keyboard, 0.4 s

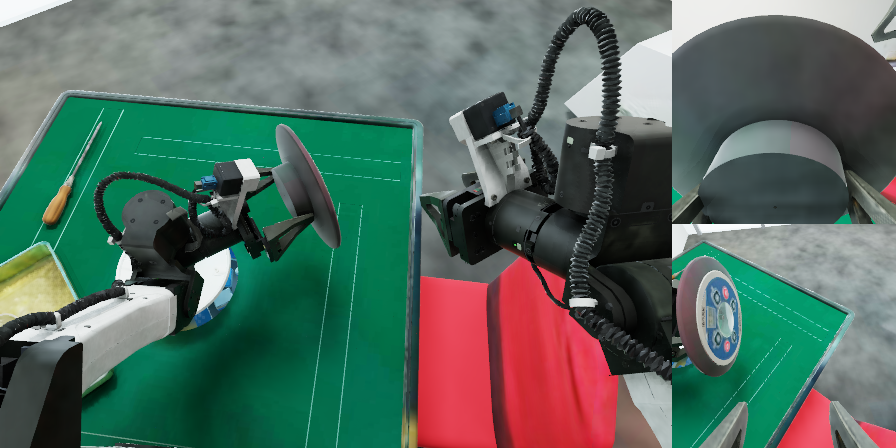R 130 383 246, -40 59 70, 88 1 48, 57. L -64 485 304, 87 0 49, 49 0 -87, 87. Camera 698, 0 88 47, 100 0 0

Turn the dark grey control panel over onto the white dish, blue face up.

R> a38 f4 s11 x1 L> w1 k6 l3 x42
